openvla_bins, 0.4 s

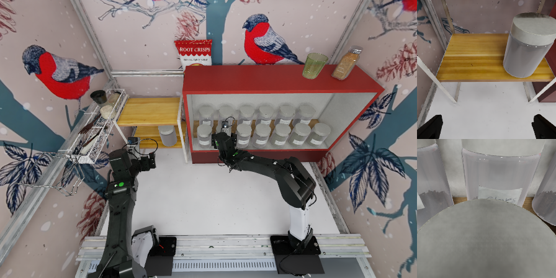R 79 -26 909, 2 -55 84, 100 0 -2, 80. L -291 67 763, -1 -40 92, 100 -1 0, 91. Camera 883, 0 -65 -76

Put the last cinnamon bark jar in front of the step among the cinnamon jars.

128 127 128 128 128 128 205 128 128 128 128 128 128 255
